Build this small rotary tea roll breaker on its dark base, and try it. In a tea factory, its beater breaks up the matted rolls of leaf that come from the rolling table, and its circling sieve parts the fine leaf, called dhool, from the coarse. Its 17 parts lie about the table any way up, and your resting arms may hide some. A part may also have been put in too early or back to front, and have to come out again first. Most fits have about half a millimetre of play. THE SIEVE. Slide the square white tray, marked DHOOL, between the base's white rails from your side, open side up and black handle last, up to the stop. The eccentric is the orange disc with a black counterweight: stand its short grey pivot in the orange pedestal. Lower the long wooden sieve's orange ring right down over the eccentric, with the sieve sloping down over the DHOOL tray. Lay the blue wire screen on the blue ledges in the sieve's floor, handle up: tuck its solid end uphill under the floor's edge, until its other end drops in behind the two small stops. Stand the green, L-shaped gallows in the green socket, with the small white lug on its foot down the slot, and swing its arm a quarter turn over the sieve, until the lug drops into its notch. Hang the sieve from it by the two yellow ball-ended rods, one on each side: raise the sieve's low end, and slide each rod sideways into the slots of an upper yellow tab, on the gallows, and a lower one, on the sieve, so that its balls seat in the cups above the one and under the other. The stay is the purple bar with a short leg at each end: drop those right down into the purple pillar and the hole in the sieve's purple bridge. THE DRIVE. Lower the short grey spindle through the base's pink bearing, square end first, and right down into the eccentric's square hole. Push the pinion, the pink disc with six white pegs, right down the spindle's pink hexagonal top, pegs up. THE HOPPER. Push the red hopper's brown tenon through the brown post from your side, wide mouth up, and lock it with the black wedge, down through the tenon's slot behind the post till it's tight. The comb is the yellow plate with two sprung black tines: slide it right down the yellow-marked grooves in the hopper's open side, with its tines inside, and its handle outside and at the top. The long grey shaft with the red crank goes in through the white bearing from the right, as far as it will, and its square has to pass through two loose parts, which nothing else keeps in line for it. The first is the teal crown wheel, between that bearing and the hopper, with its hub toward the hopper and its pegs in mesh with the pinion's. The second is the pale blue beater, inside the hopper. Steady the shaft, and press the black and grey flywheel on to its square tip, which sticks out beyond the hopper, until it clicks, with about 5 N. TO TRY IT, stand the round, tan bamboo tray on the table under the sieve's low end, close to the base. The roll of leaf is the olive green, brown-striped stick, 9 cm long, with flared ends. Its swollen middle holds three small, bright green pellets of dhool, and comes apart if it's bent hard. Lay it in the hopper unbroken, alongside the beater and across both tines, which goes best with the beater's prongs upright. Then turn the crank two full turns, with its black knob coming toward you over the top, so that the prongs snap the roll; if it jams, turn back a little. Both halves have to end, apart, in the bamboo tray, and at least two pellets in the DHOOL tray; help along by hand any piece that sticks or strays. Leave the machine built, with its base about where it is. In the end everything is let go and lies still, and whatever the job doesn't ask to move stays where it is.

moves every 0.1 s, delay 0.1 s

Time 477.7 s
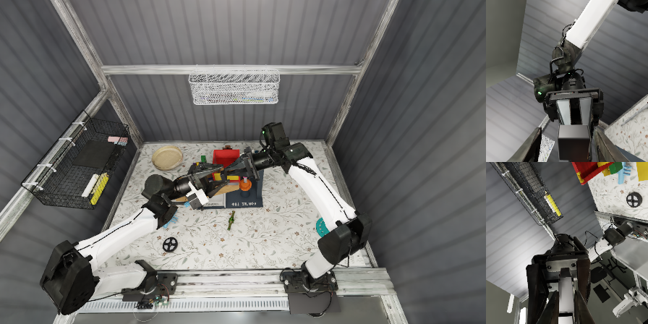C551 R486631342405528485532581451014 L487624335595472516533586461049

L501506501
L494508499
L487509497
L482509495
L482507493
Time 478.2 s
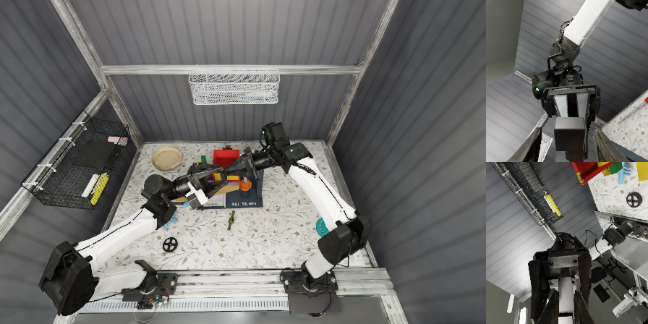C551 R486631342405528485532581451014 L485626336595474518531586460049

L485504491
L491502492
L492502492
L492501492
L490502493
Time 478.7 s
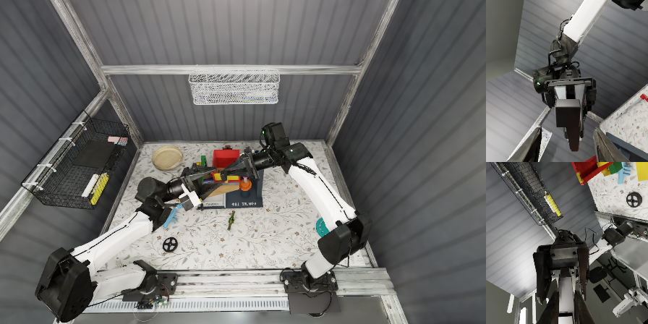C551 R486631342405528485532581451014 L480628335595474518531586459049

L489501493
L489501493
L492501493
L496500493
L498500493
